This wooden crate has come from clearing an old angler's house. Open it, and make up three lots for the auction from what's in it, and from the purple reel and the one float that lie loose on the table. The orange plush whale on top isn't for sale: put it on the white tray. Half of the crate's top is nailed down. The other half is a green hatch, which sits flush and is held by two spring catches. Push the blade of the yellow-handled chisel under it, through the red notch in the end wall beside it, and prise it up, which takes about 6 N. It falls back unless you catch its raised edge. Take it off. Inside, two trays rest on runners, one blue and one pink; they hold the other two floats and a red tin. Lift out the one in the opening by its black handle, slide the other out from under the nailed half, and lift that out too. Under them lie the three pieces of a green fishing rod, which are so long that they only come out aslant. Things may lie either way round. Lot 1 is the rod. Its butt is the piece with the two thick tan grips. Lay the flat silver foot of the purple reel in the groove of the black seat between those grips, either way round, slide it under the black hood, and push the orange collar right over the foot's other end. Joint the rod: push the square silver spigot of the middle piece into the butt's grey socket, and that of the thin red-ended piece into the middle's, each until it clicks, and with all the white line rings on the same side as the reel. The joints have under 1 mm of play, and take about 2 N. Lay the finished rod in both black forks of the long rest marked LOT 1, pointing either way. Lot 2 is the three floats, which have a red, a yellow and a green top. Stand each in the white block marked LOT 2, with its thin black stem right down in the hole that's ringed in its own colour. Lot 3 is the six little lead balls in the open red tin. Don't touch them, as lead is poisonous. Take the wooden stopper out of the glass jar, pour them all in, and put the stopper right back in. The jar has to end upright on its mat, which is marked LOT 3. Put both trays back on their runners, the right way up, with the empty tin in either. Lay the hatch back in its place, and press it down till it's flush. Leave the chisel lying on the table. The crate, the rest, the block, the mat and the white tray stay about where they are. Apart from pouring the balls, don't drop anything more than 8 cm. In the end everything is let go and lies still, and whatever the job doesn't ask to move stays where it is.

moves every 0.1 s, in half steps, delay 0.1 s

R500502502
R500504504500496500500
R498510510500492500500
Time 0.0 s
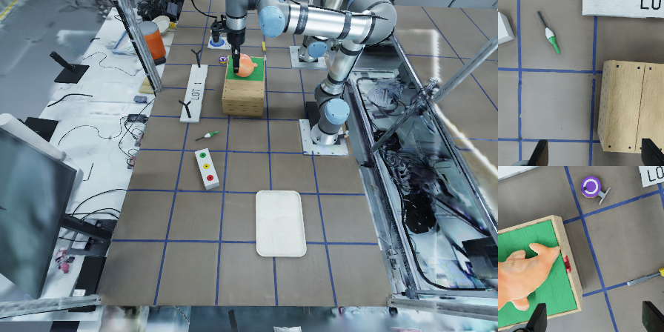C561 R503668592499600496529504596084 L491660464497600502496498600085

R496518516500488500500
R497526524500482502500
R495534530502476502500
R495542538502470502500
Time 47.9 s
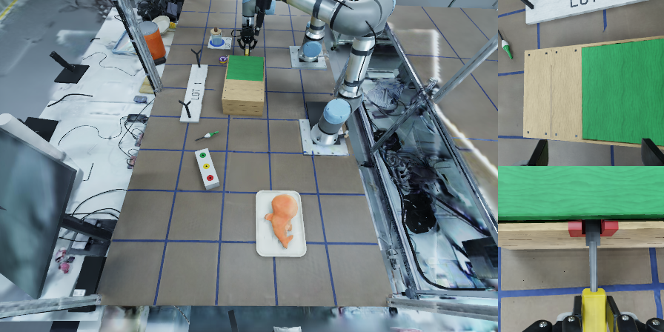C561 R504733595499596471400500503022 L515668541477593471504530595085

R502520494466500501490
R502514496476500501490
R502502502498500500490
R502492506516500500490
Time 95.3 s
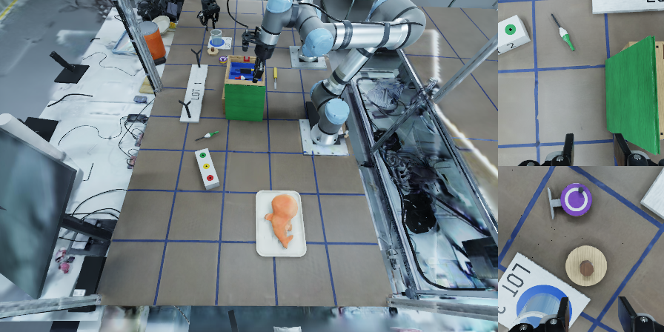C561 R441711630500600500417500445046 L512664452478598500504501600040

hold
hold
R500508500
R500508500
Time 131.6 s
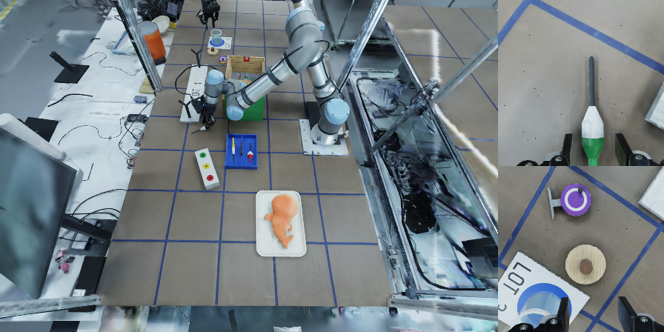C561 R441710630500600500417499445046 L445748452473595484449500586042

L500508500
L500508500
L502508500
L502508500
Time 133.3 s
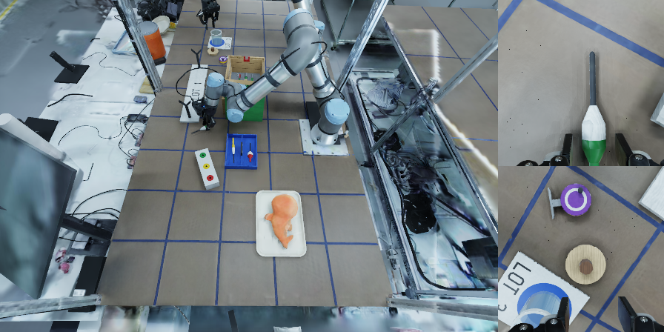C561 R441710630500600500417499445046 L445752452473595484449500586042

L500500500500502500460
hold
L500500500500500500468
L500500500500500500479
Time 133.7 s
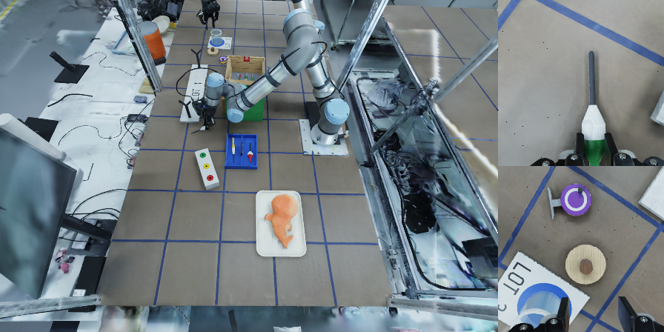C561 R441710630500600500417499445046 L445752452473595484450500586021

L500500498500500500479
L500500498500500500479
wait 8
L500460500
L500422500
L494374500
L486340500
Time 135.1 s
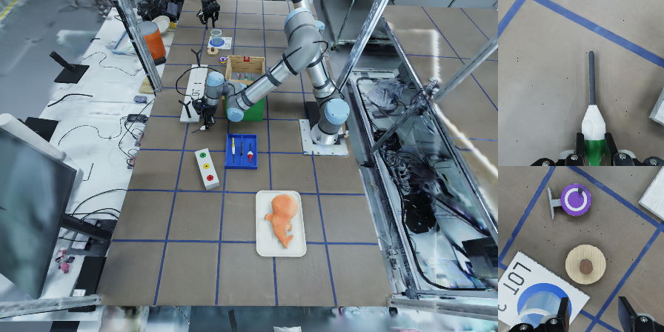C561 R441710630500600500417499445046 L445749452473595484450500586021

L480328495506496500490
L478324491510492500490
L483346478522482499490
L489366466534472499490
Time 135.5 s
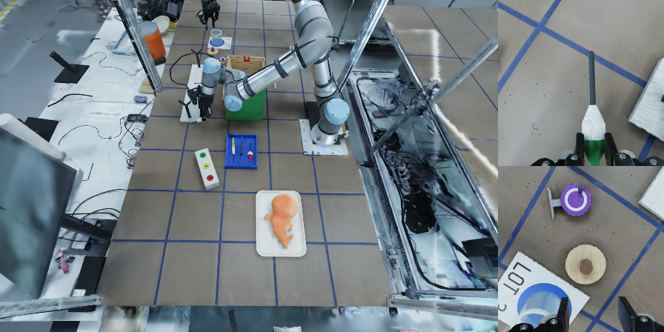C561 R441710630500600500417499445046 L443730451474595486449499586021

L495396458542466499490
L501420452548460497490
L503440452548460497490
L503456454546462497490
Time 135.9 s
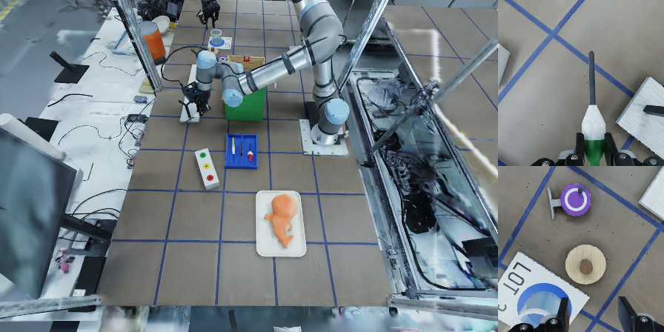C561 R441710630500600500417499445046 L442717447476597498438486577021

L503466460540468497490
L503472462538468497490
L503476462538468499490
L503480466534472499490
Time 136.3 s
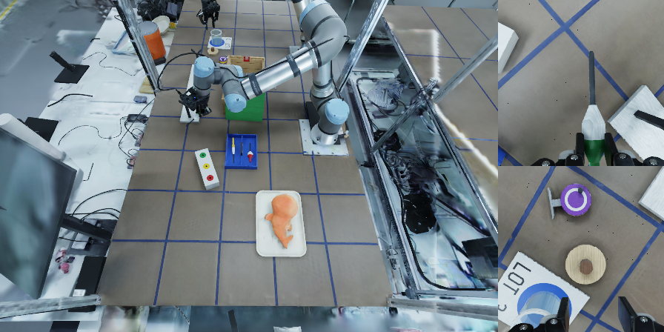C561 R441710630500600500417499445046 L443713442477597511427475564021

L503484464536470499490
L505486462538470497490
L505488466534472497490
L505488464536470497490
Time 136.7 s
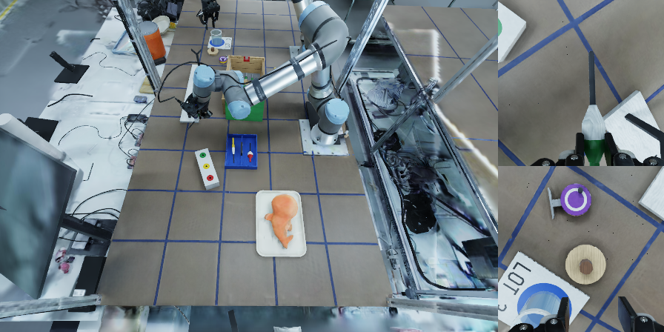C561 R441710630500600500417499445046 L443711437475594523420467550021

L505490462536470497490
L503490468532472497490
L505492464534472497490
L505492462538470497490
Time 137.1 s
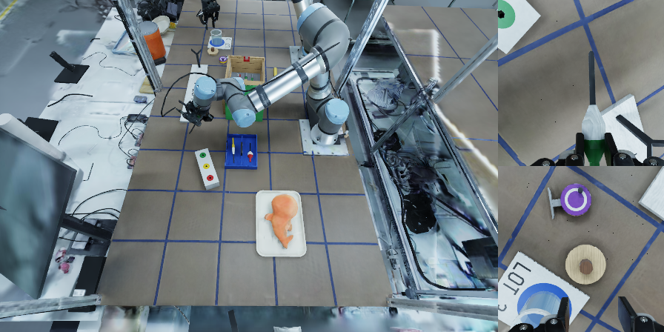C561 R441710630500600500417499445046 L444710433473590533414462534021

L505494468534474499490
L505496464536470497490
L503496462538470497490
L503498466532472497490
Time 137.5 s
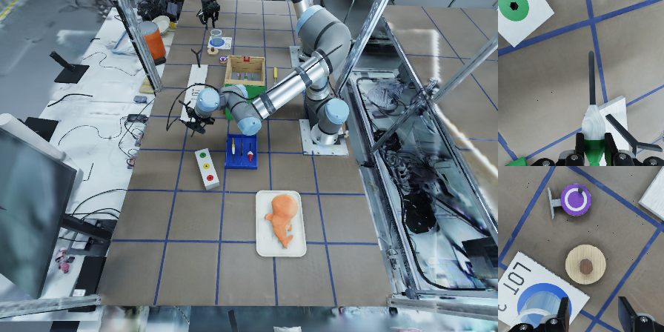C561 R441710630500600500417499445046 L445709428469585542411459518021

L503500464536470497490
L503500462538470497490
L503500466534474497490
L503500464536472497490
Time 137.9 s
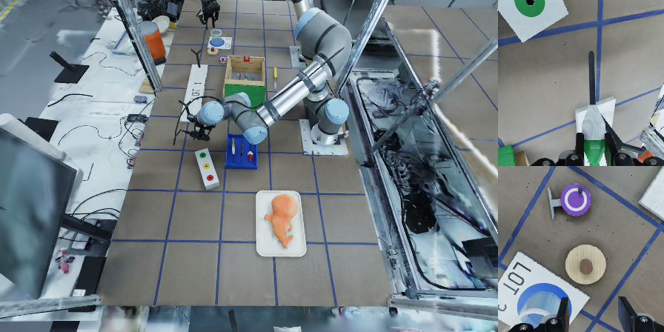C561 R441710630500600500417499445046 L445709424464579551409458501021

L503500462538470497490
L503500466532472497490
L503502464534470497490
L503502462536470497490
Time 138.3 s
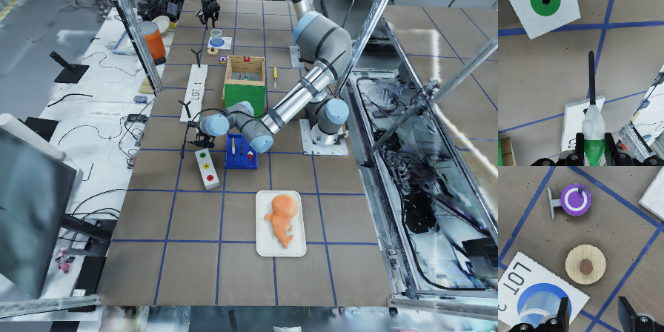C561 R441710630500600500417499445046 L445709420459571557409461484021

L503502466532472497490
L503504462536472497490
L503506460538470497490
L503506464534474499490
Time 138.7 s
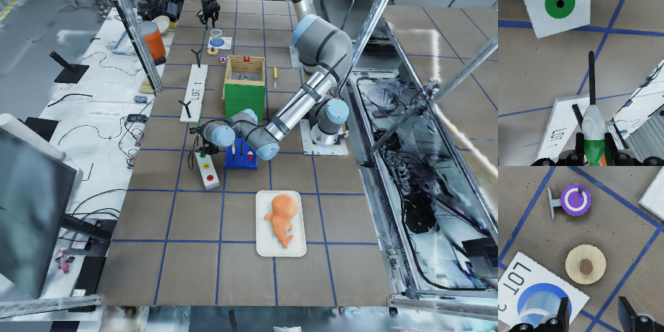C561 R441710630500600500417499445046 L446709415453563561412465468021

L503506462536472497490
L503508462534472497490
L503508466532472497490
L503510466532474497490
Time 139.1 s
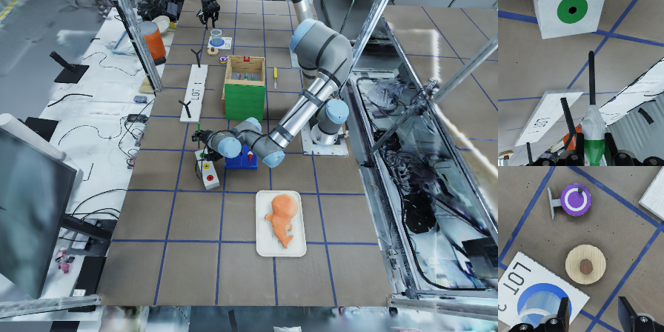C561 R441710630500600500417499445046 L446710411446555564416472453021

L503510468530474499490
L503510470528476499490
L501510472526478499490
L501508480520484499490
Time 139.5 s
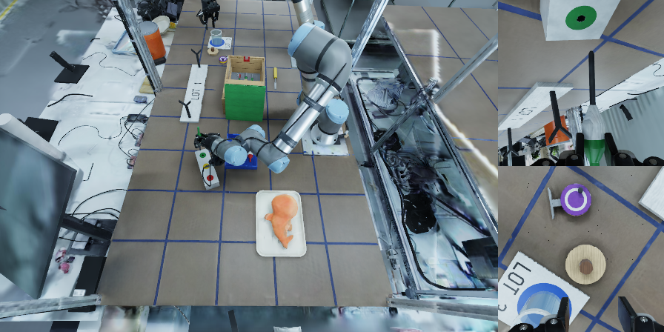C561 R441710630500600500417499445046 L447711407439547564422479441021

L502508482518486498490
L502508482518488498490
L502508482516488498490
L502508482516488500490
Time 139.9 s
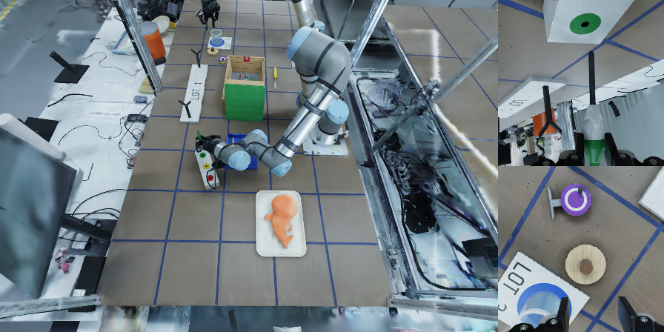C561 R441710630500600500417499445046 L447712404435542564426485435021

L502508484516488500490
L500508486514488500490
L500508486512490500490
L500506488510492500490
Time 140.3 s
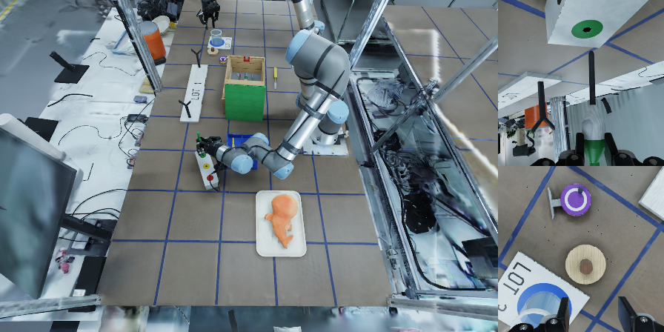C561 R441710630500600500417499445046 L447713402432538563429489430021

L500506490510492500490
L500504492510492500490
L500504492508494500490
L500504492508494500490
